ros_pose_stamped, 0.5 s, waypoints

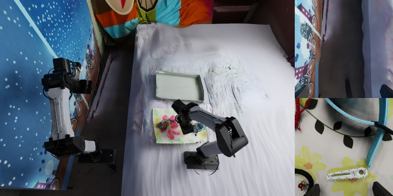R 175 -224 34, 1 -14 -99, -96 -28 3, 72. L 275 351 311, 49 -1 -87, -1 -100 0, 95. Camera -196 5 981, 53 1 -85, 2 -100 0
right_pose: {position: {x: 0.1752, y: -0.2239, z: 0.0337}, orientation: {x: 0.798, y: -0.599, z: 0.046, w: 0.052}}
right_gripper: {position: 0.0715}
left_pose: {position: {x: 0.2754, y: 0.3513, z: 0.3106}, orientation: {x: 0.968, y: -0.004, z: 0.251, w: 0.002}}
left_gripper: {position: 0.0946}

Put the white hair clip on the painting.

right_pose: {position: {x: 0.2236, y: -0.2388, z: 0.1445}, orientation: {x: 0.773, y: -0.631, z: 0.070, w: 0.003}}
right_gripper: {position: 0.0717}
